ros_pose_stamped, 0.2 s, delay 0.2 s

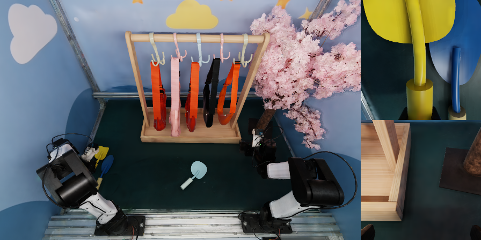R 375 -324 70, 88 -2 -47, -3 -100 -1, 96. L 233 491 44, 16 -4 -99, -23 -97 1, 20. Camera -129 62 870, 64 -1 -77, -1 -100 1
right_pose: {position: {x: 0.3746, y: -0.3239, z: 0.0695}, orientation: {x: 0.859, y: -0.013, z: 0.512, w: 0.004}}
right_gripper: {position: 0.0957}
left_pose: {position: {x: 0.2332, y: 0.4913, z: 0.0437}, orientation: {x: 0.990, y: -0.115, z: 0.081, w: 0.013}}
left_gripper: {position: 0.0204}

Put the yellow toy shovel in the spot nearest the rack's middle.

right_pose: {position: {x: 0.3747, y: -0.3239, z: 0.0697}, orientation: {x: 0.858, y: -0.013, z: 0.513, w: 0.004}}
left_pose: {position: {x: 0.2330, y: 0.4841, z: 0.0690}, orientation: {x: 0.990, y: -0.108, z: 0.085, w: 0.011}}
left_gripper: {position: 0.0000}
